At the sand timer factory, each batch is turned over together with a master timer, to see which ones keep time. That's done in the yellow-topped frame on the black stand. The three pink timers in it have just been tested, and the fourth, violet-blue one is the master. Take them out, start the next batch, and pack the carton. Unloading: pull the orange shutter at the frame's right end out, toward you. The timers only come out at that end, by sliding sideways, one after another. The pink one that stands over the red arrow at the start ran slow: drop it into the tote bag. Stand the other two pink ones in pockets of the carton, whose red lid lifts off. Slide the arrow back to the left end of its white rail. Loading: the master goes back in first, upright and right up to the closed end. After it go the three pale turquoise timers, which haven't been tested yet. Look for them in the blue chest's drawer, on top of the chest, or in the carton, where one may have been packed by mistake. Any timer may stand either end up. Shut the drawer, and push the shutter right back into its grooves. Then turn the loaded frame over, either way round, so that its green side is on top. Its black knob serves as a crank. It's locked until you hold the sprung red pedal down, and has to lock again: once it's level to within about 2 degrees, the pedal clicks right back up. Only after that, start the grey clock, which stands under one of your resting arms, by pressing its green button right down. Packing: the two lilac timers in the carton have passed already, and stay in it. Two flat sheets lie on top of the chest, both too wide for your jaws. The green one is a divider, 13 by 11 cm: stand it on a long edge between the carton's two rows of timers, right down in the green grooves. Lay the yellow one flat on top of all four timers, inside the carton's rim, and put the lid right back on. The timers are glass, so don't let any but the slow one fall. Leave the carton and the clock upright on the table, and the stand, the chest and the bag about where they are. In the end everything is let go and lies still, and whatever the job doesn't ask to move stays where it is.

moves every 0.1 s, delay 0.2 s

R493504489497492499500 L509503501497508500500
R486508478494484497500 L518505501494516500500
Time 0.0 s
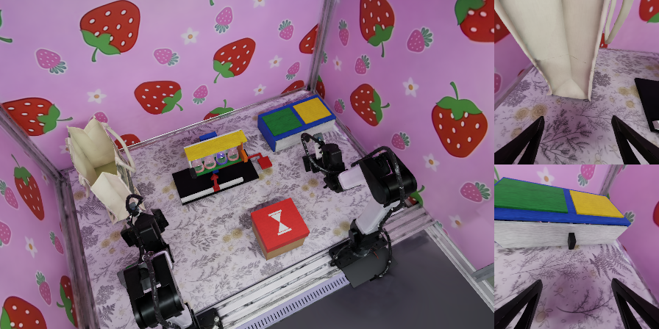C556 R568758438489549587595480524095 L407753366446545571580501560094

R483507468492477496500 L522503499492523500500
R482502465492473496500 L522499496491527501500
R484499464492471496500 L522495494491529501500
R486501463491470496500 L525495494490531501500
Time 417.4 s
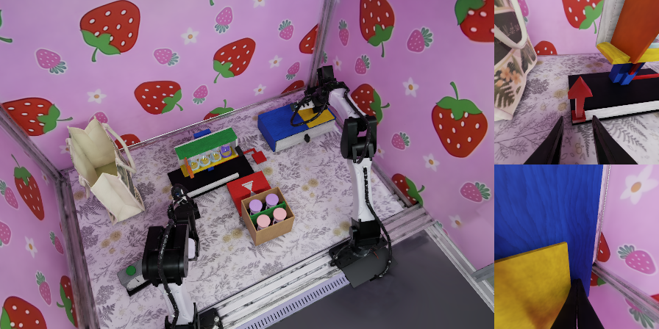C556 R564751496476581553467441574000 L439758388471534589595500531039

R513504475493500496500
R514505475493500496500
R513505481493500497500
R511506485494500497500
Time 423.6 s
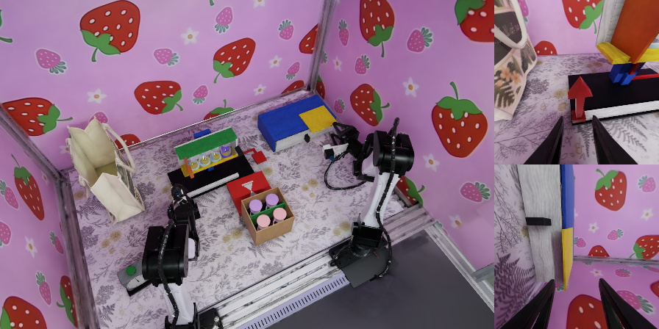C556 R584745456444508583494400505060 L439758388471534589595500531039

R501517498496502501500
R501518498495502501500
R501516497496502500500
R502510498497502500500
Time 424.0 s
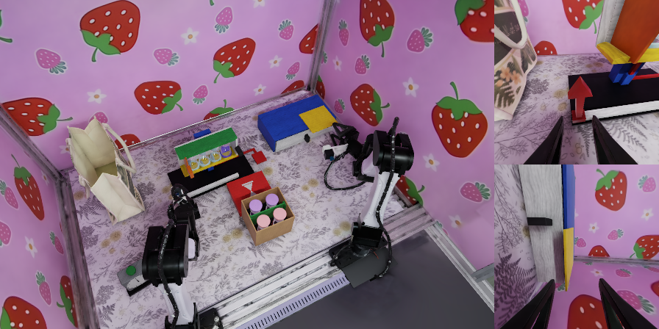C556 R584746456444508583495400506060 L439758388471534589595500531039

R502505499
hold
hold
hold
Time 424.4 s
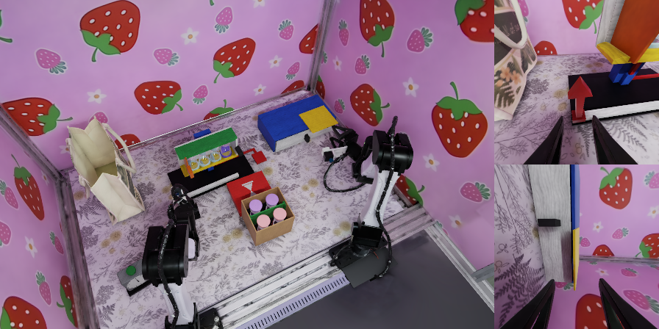C556 R584749455445510583495401509060 L439758388471534589595500531039

hold
hold
R496502507 L509501487496505501500
R493504514499501500500 L518501475492510502500
R493503516 L520501473492511502500
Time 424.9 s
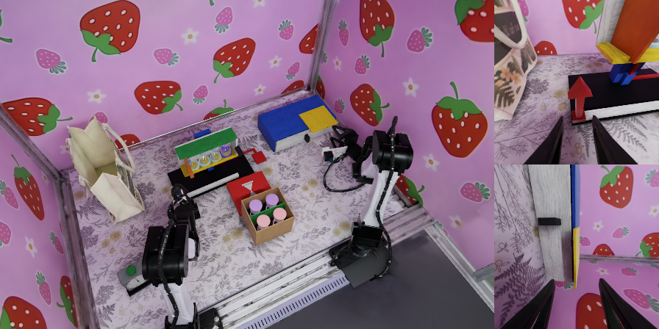C556 R584749455446510584495401509060 L439758388471534589595500531039

R490500520 L526497477491516502500
R489500522 L531500478489521502500
R485501524 L535500476486525503500
R483502525 L538497475485528503500
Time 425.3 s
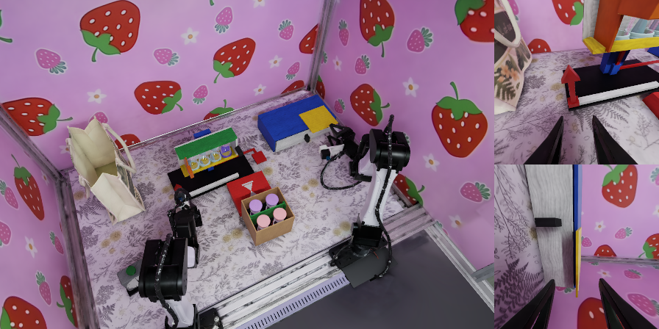C556 R582750459446511584495401509060 L445756380480539590598502521039

R488501517499500501500 L540495478485529504492
R494500510 L541494479484529504492
R499500505499500501492 L542489484485529504487
R499499504499500501492 L543483487487528503491
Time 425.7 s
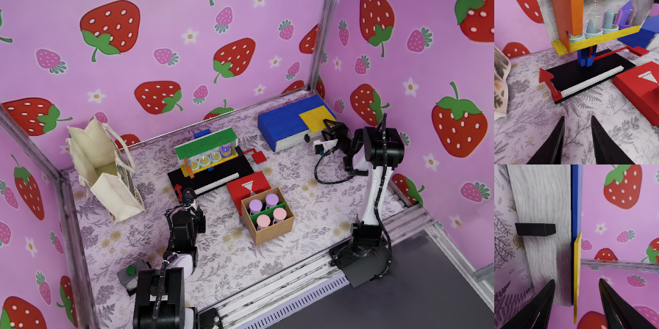C556 R577751465446510583494401508060 L454751375500547588600506497034

R499499504499499501484 L533490489489521502495
R499497504499499501484 L533490490490520502500
R499495503499499501484 L534488491490520502500
R499495501498500501484 L530484494492518502500
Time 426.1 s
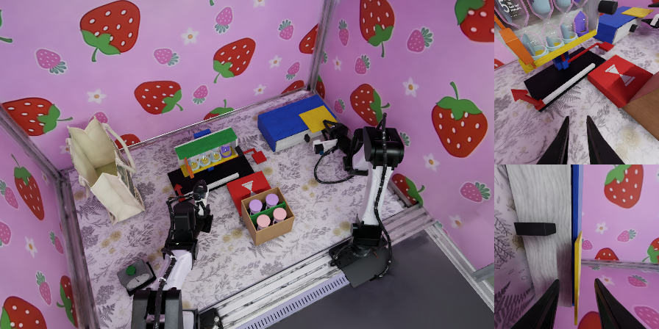C556 R577751466446511584494401509044 L465744373519554582596508473023

R499492500499500501484 L532478497494518502500
R499488500501499501484 L534479497493519502500
R499484500503499500490 L533482497493518502500
R499483500503499500489 L534483499493519502500
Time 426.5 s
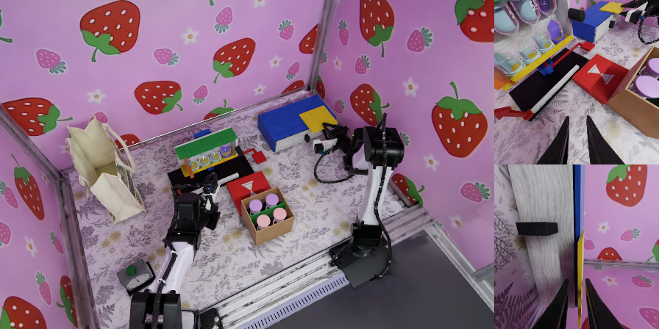C556 R577752466446513583495401512020 L474738373531559575590508457023

R500483500504500500491 L536486498491520502500
R500484500503500500493 L533488498492519502500
R500493499 L536487500492520502500
R499494499 L537488499492521502500
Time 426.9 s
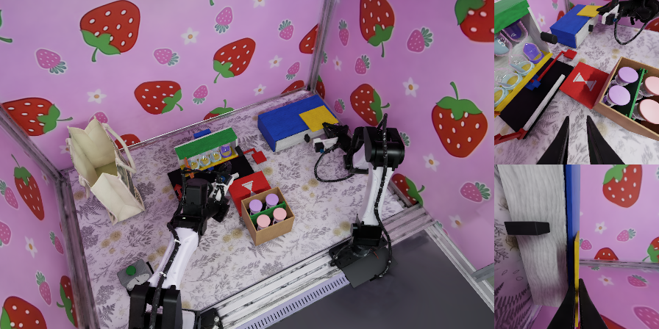C556 R577750466446510584495401509004 L484731375542563566581508441023

R499494499 L532491499492519501500
R500495499 L534493498492521501500
R500497499 L537496498491523502500
R499491496497501499498 L542500501492526502500
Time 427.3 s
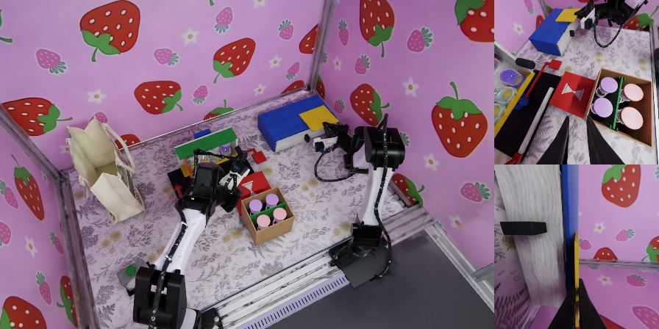C556 R577749466446510584496401510003 L495726378551566554569507428023

R499485493493502499498 L542505501493527502500
R495478482492503498498 L532513499494522501500
R489477473493504497498 L524517498495517500500
R488486470494504497498 L517516497496512500500
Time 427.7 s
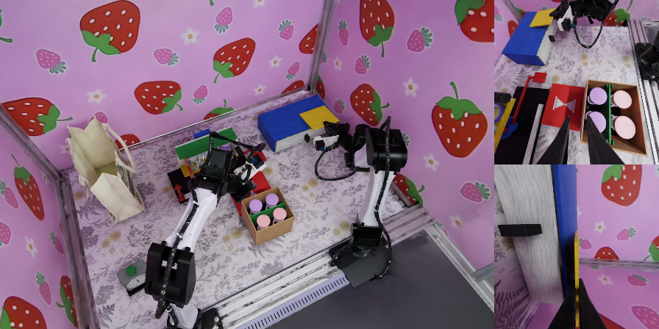C556 R577745465447514584496401514003 L506725382560570539551505414023

R487493469493504497498 L512518496497508499500
R488496468494504496498 L508520496497505499500
R488494467494504496498 L505522495497504498500
R486493465496504497498 L504520495497503498500
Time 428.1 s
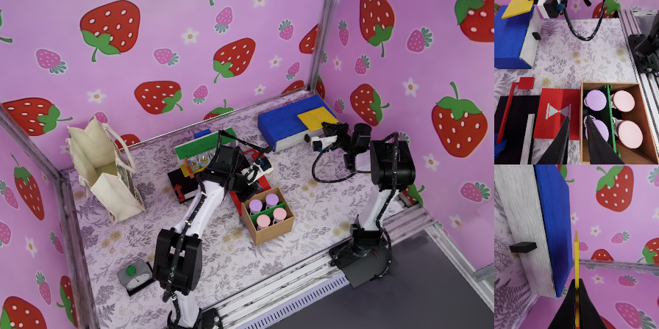C556 R572737455450519584494402519003 L510731383562572531542502409023

R487494465496505497498 L504514496498503498500
R488499466495505497498 L504506497499502498500
R489501466494505498498 L504502498499502498500
R490502465494506498498 L504503496498502498500
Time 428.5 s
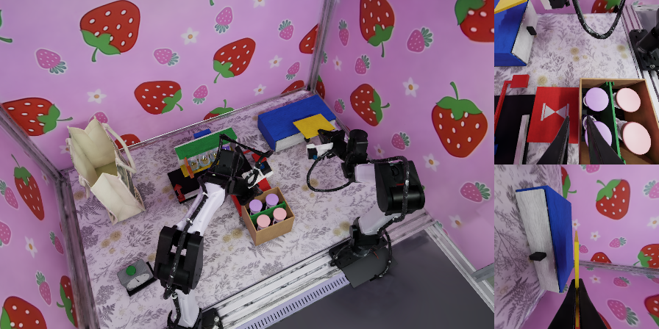C556 R566733442451523584491403522003 L511736382562573529541501409023

R491504466494506499498 L504503496498502498500
R489501467496504499498 L503504496498502499500
R488499470497503500498 L502504497
R488498473498501501498 L501503497
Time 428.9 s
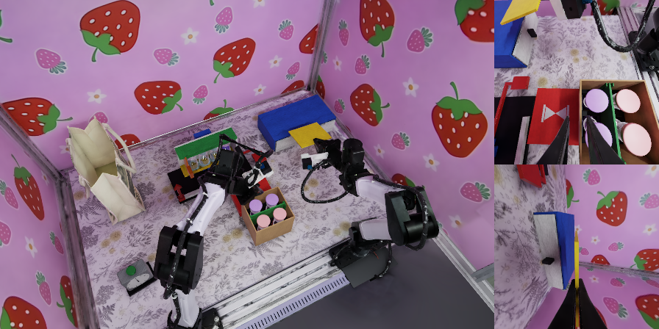C556 R560731430453527584490404525003 L511736382563572529541501409023

R490498477 L501502498
R496501487499502501498 L501501498
R497500490 L500501498
R498499492500501501498
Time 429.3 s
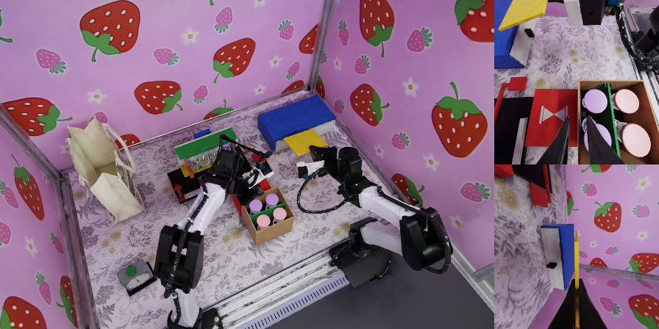C556 R555728420451526583490404524003 L512736382564572528540500408023

R496495491
R496494492502499502498
R496495493
R496496494501500502498
